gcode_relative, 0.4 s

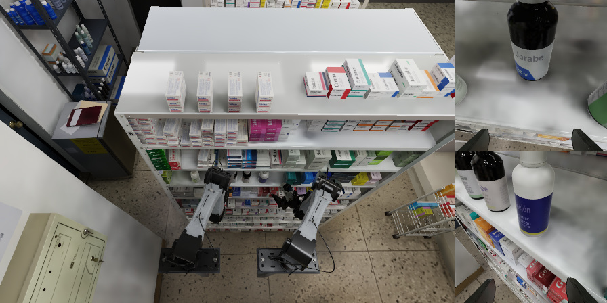R 362 -225 38, 70 61 -36, 65 -76 -1, 64. L 396 98 38, 84 10 -54, 12 -99 -1, 74. Camera -89 45 1226, 51 0 -86, 0 -100 1

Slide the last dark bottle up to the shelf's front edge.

T1 G91 G1 X0.0 Y0.0 Z0.0 A0.0 B0.0 C0.0 S64.1
T2 G91 G1 X54.1 Y2.9 Z-2.3 A0.8 B-5.1 C-0.4 S74.4
